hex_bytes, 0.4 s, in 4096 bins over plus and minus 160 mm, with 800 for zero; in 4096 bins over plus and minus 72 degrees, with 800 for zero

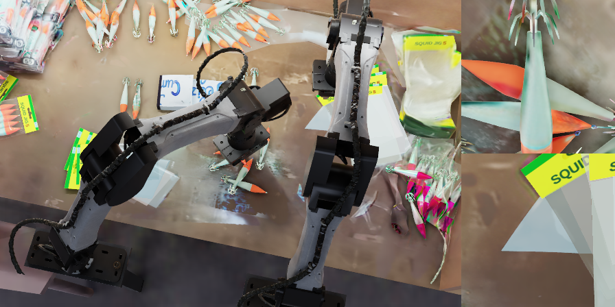R 210 1034 464, 0 100 -1, 100 0 -7, 21. L 27 1113 360, 5 100 -8, 81 1 59, 44. Camera 1168, 0 95 31, 100 0 0

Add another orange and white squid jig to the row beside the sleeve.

800800800800800800C7C81B7FF801800800800839
